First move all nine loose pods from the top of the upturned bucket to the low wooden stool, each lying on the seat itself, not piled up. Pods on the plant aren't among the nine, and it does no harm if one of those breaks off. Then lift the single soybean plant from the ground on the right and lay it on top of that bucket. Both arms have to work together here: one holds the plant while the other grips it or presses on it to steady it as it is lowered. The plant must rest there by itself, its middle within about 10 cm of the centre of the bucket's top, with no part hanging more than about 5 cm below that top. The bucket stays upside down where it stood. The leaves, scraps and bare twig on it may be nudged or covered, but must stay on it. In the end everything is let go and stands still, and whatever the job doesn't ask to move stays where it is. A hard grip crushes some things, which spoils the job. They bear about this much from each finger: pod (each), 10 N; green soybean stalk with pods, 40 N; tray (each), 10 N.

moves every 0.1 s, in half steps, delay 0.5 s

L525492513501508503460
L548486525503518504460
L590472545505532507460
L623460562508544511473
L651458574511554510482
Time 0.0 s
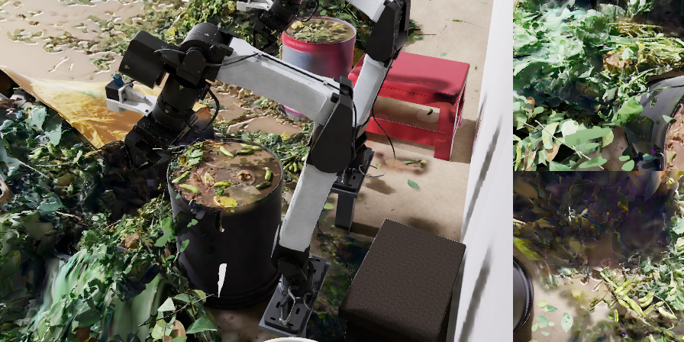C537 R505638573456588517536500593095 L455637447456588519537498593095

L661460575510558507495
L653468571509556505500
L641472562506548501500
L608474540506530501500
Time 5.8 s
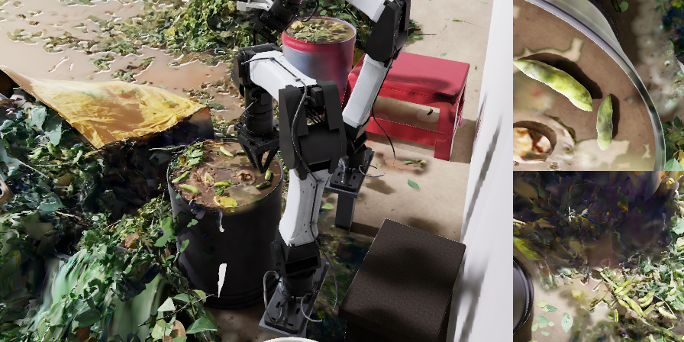C537 R505638573456588517536499593095 L505672482501600497558497419023

L493512514511498506500
L493510514509498505500
L494512512507498504500
L494512512505498503500
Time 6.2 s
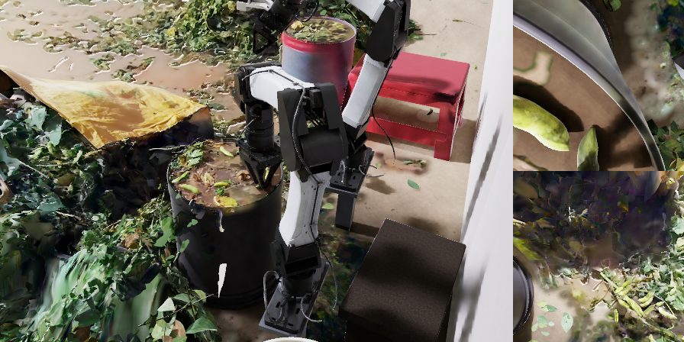C537 R505638573456588517536499593095 L506681480502600495558495419023

L494512512505498503500
L494512512
L494512512
L494512512
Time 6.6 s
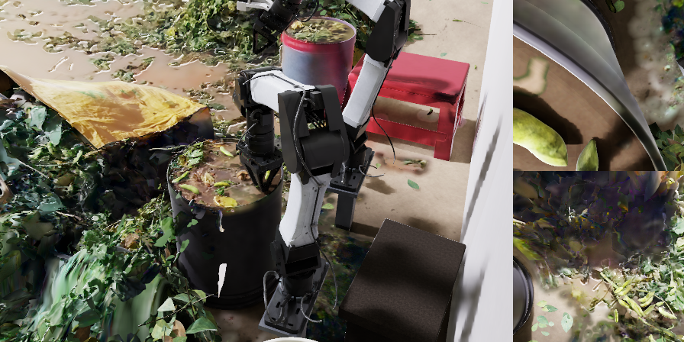C537 R505638573456588517536499593095 L506682480501600497558497419022

L494512512
L494512512
L495512513
L495512513
L494512512
L494512512
L494512512
L494512512
L494504512504500502487
L495496513504500502487
L498496508502500501493
L498496504
L498482504
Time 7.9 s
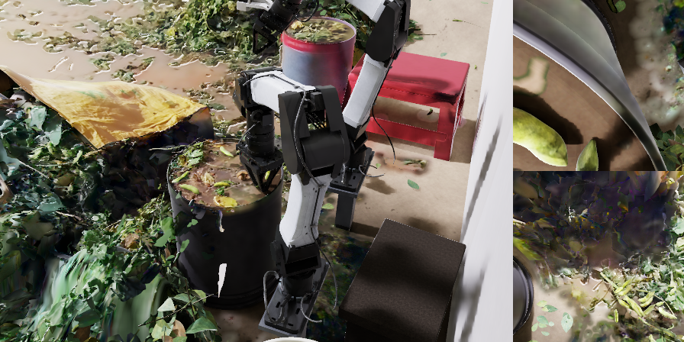C537 R505638573456588517536499593095 L506682480501600497558497419022

L498468504
L499444506
L496426507
L498430504
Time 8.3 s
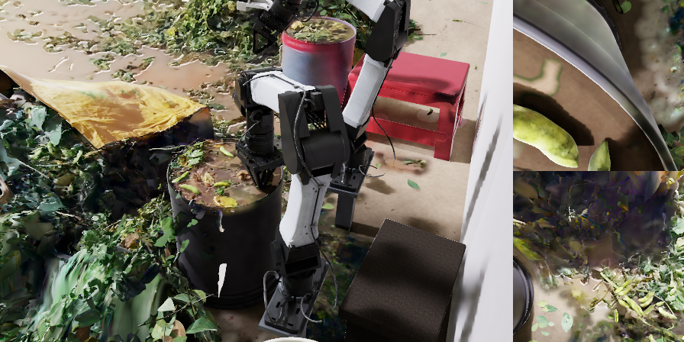C537 R505638573456588517536499593095 L505682481500600499558499419008

L501444498
L503468495
L502482496
L500490500
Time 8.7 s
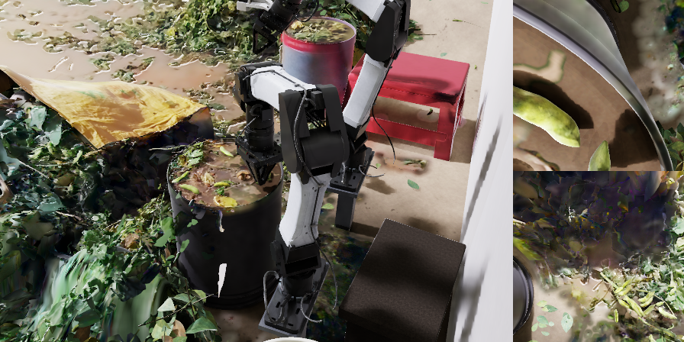C537 R505638573456588517536499593095 L505677481500600499558499419008

L498490504
L496490507
L497494505
L498498504
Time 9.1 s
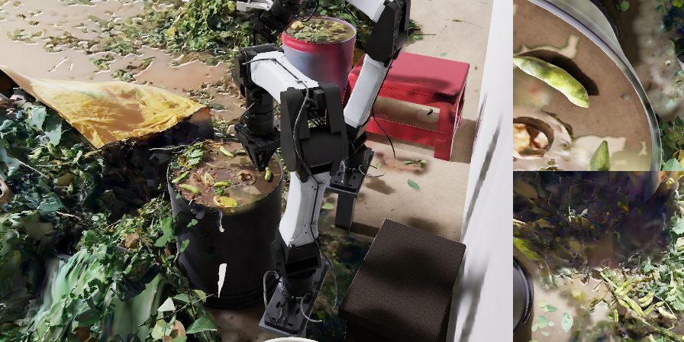C537 R505638573456588517536499593095 L505670481500600499558499419008

hold
hold
L528500494502496501500
L557500487502494501500
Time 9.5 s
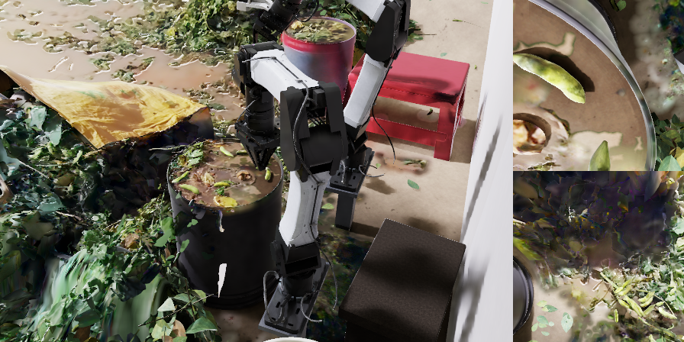C537 R505638573456588517536499593095 L505669481501600498558498419008

L606506470502486501500
L637512454500476500500
L656526444497464501500
L658538445497452501500
L654558447497442501500
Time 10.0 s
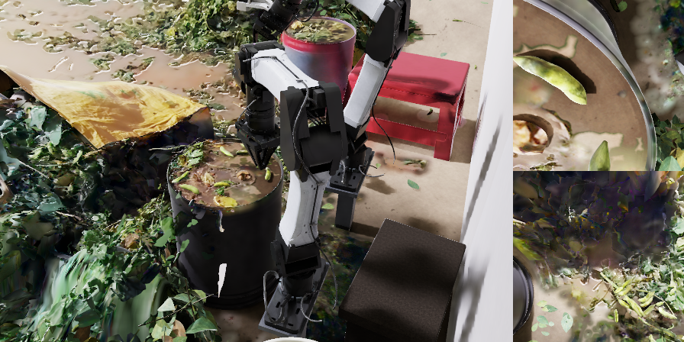C537 R505638573456588517536499593095 L507669482500600499558499419008

L649568456502434501500
L645584468507432499500
L644598478508430497500
L634620484509434496500
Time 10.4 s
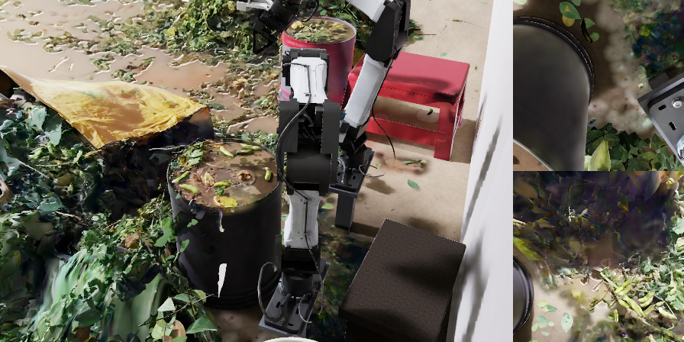C537 R505638573456588517536499593095 L531670476500600499557499418008

L629634491512438495500
L609644498513448493500
L595646504514456490500
L569622511514466487500
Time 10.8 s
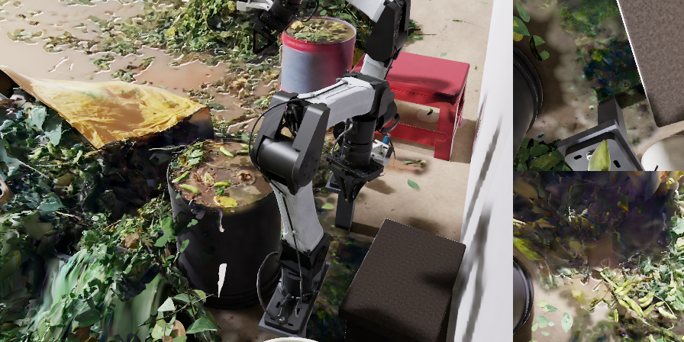C537 R505638573456588517536499593095 L555681465496600495569499427008

L552598516514478487500
L537568519512486486500
L526552516511492488500
L514532512508494493500
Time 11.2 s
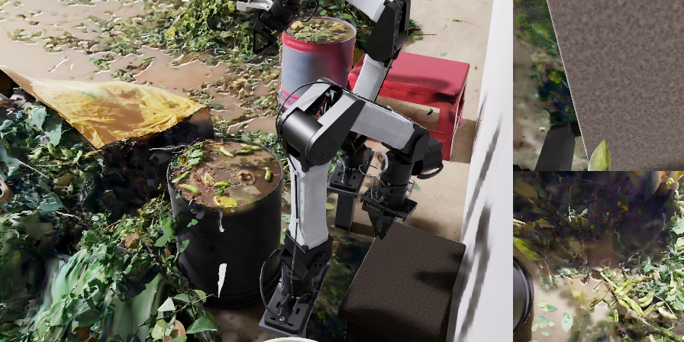C537 R505638573456588517536499593095 L572702460493600494583503444008

L507520508507496495500
L503512506505496498500
L498510504
L495510502
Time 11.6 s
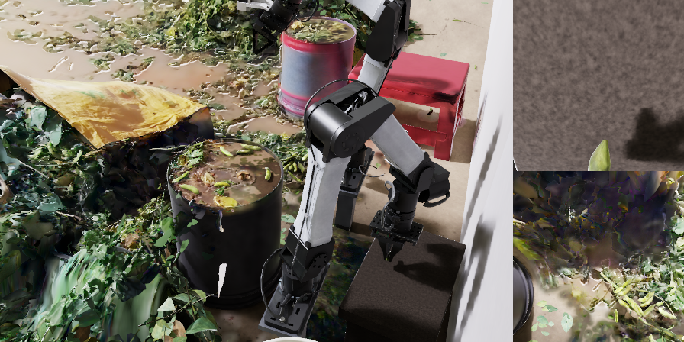C537 R505638573456588517536499593095 L578717460496600496588502452008

L495510502
L493508501
L494506499
L497504501
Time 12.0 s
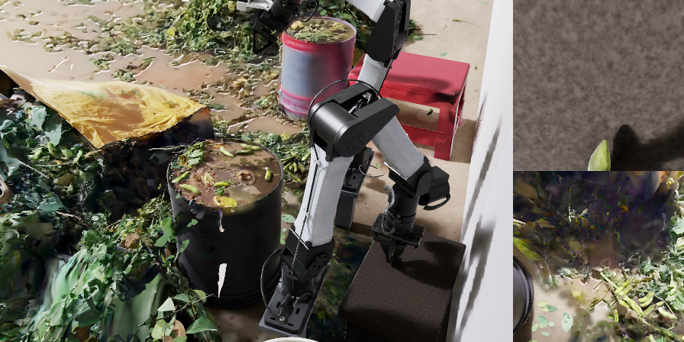C537 R505638573456588517536499593095 L580719461499600498589500454008

L498502504
L498500504
L496500503
hold
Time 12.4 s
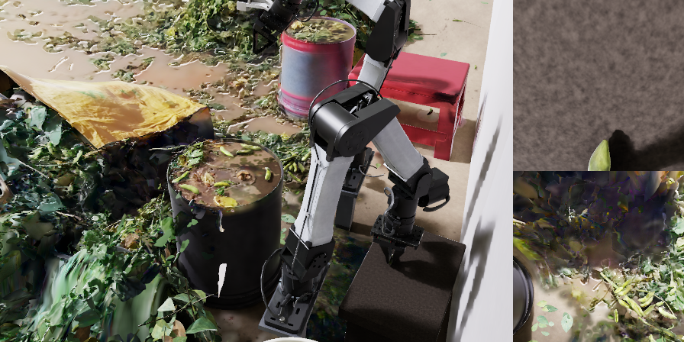C537 R505638573456588517536499593095 L580720461499600498589500455008

hold
hold
hold
L500498500500500500515
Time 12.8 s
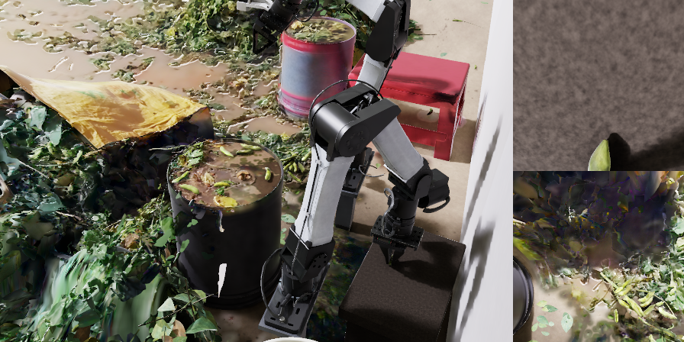C537 R505638573456588517536499593095 L580720461499600499589500455008

L500498500500500500515
L500498500500500500509
hold
hold
hold
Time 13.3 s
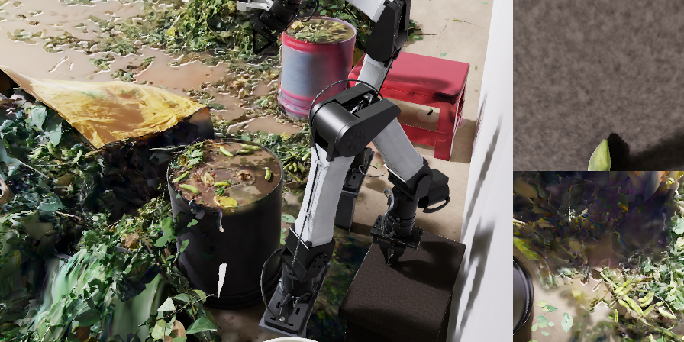C537 R505638573456588517536499593095 L579720461499600499589501455011

L497468501
L494436503
L478386511501498498500
L466348523502496496500
L431338534501490498500
L397346534497486505500
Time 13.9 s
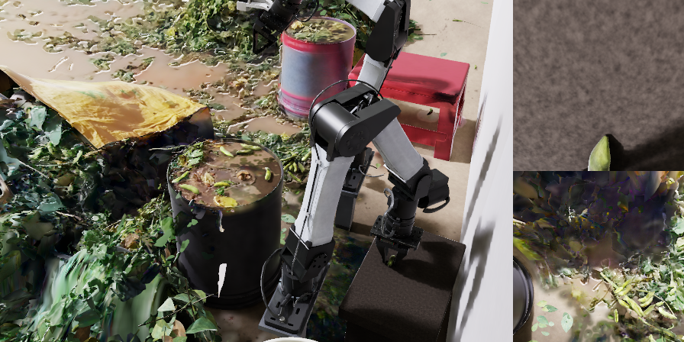C537 R505638573456588517536499593095 L579720461498600499589501455023

L365368533493484510500
L353382536492484511500
L345400538491484509500
L344410540492486507500
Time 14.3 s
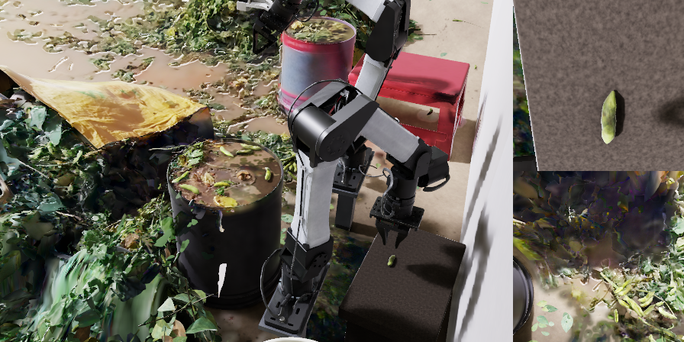C537 R505638573456588517536499593095 L578704464502600501591499458023

L342426544494488503500
L342436548495492502500
L347454551496498500500
L354470555496502500500
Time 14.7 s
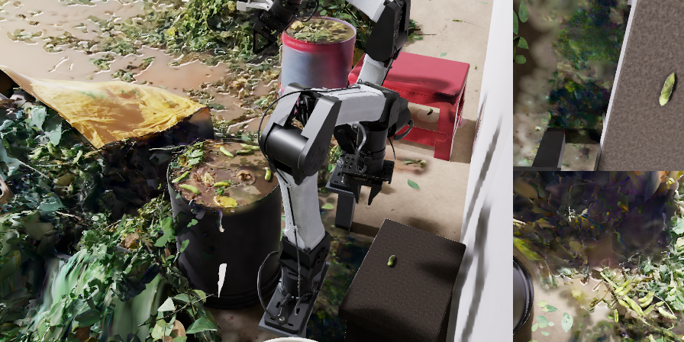C537 R505638573456588517536499593095 L559683474502600502596499473023

L383484547496508500500
L405488543500510500500
L450488526503514499500
L478488516504512497500
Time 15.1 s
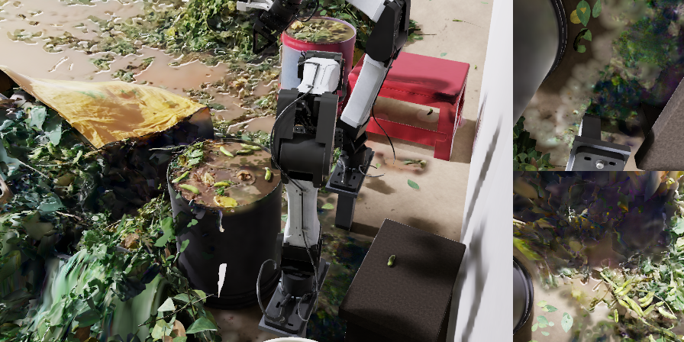C537 R505638573456588517536499593095 L532672484500600501600500492023

L496488507504510497500
L498490508504508497500
L499490506504504497500
L499490506
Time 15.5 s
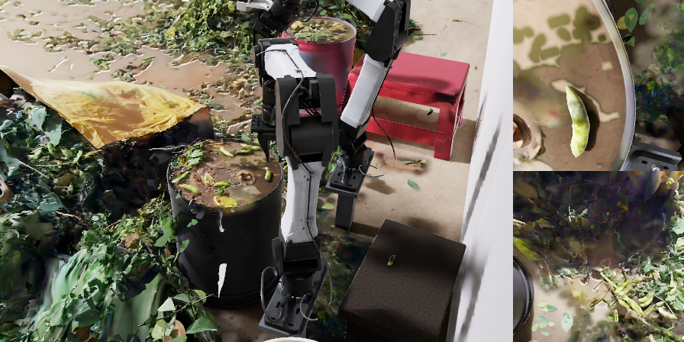C537 R505638573456588517536499593095 L512671491499600497600501496023

L501492507
L503496504
L504500502
hold
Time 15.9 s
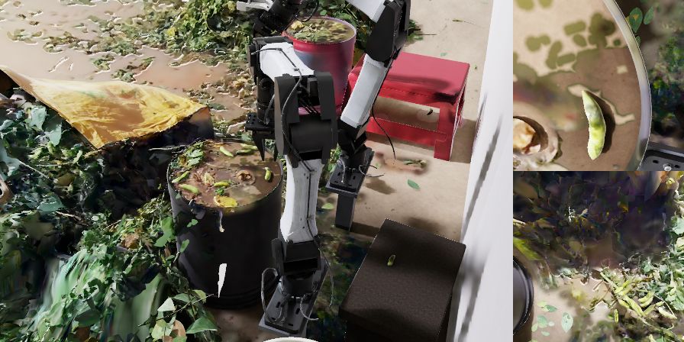C537 R505638573456588517536499593095 L510670492499600497600501492023

hold
hold
L498518504502502501500
L497536505505504503500
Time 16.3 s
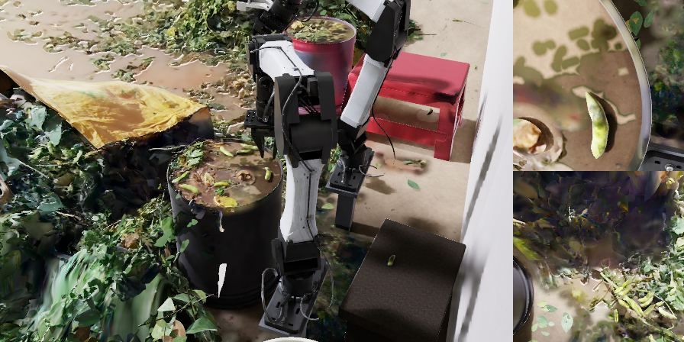C537 R505638573456588517536499593095 L510669493499600499600501491023

L498550504
L499552502504502502500
L496540507508500502500
L498532508508500502500
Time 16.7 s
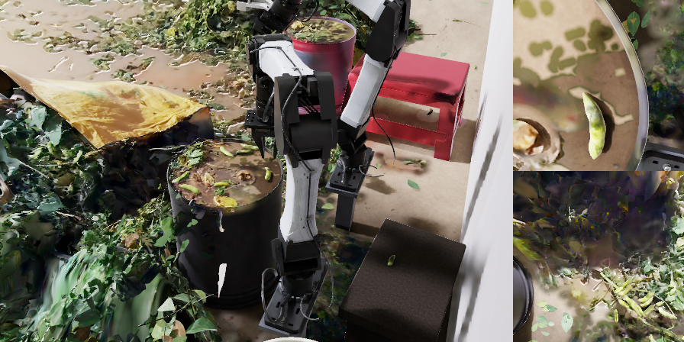C537 R505638573456588517536499593095 L510669493500600499600500491023

L498528504506500501500
L500522500
L500514500
L500508500
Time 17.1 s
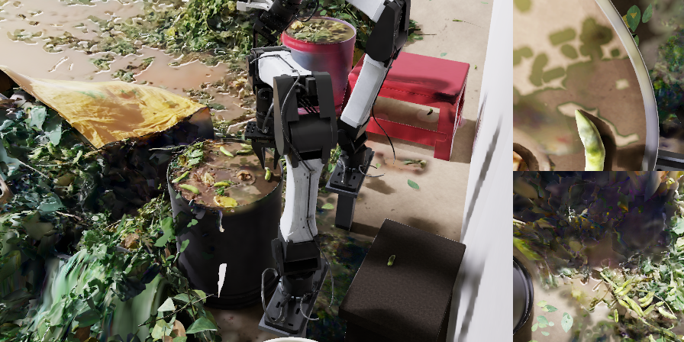C537 R505638573456588517536499593095 L510677492501600496600499490023

L499502502505500503500
hold
hold
hold
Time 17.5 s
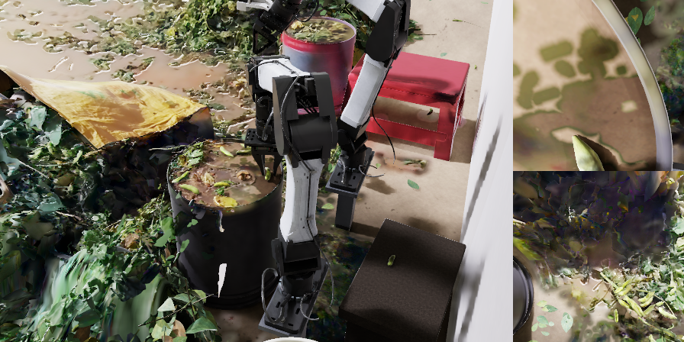C537 R505638573456588517536499593095 L510681491501600496600499490023

hold
hold
hold
L500502500500500500487
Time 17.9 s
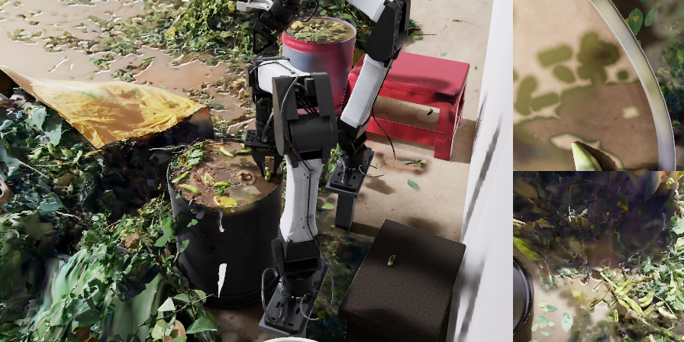C537 R505638573456588517536499593095 L510681492501600497600499490023

L500502500499500502487
L500500500499502502493
L498500499
hold
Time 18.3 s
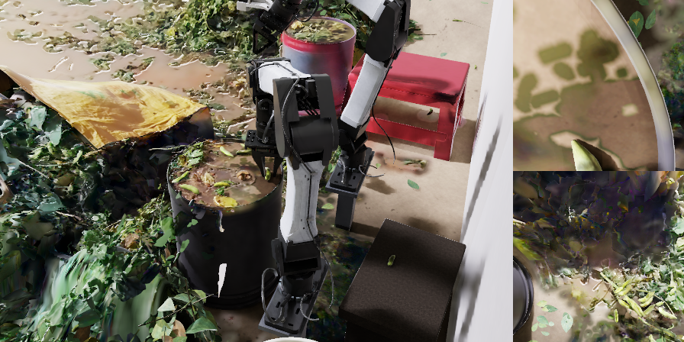C537 R505638573456588517536499593095 L510681492500600499600499490023

hold
hold
hold
L501486498
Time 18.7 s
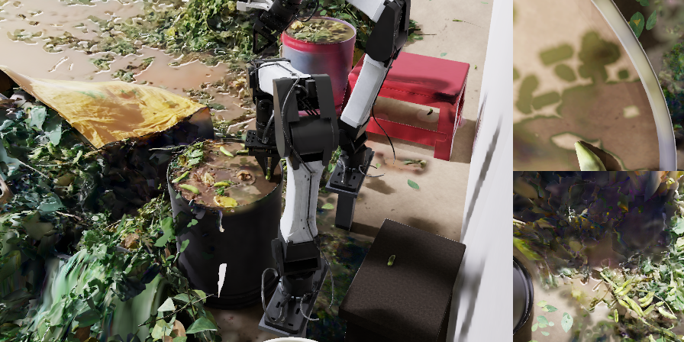C537 R505638573456588517536499593095 L510682492500600499600500490010

L501472498
L501448498
L500428500
L501430498
L502444492
L505470487493500496500
L504484488493500496500
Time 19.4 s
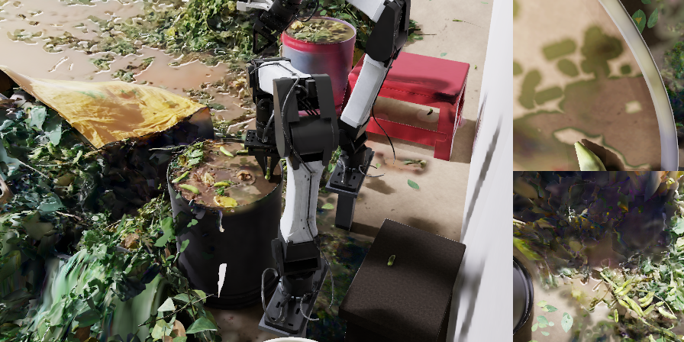C537 R505638573456588517536499593095 L510680492500600498600500490010

L503494490495500497500
L502496496
L503496499
L502496501
